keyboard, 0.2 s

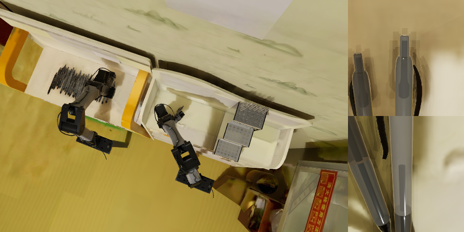R -38 1507 144, 0 100 -1, 62 -1 -79, 10. L -380 1494 347, 8 99 11, 94 -3 -34, 11. Camera 1508, 0 99 14, 100 0 0

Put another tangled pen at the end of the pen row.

R> x6 L> x5
